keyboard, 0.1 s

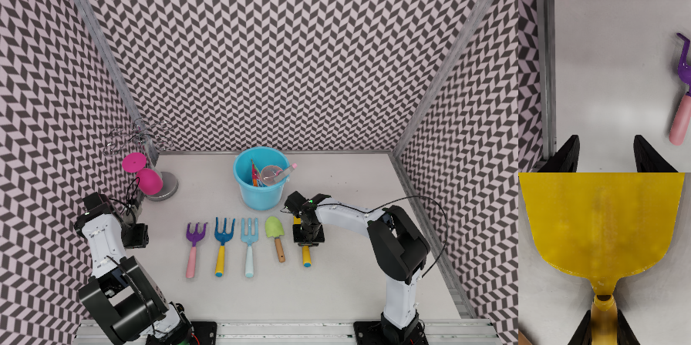R 158 869 384, 0 100 -2, 100 0 -1, 22. L -395 755 346, -2 97 25, 100 0 8, 51. Camera 884, -1 77 64, 100 1 0

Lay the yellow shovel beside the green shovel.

R> x22
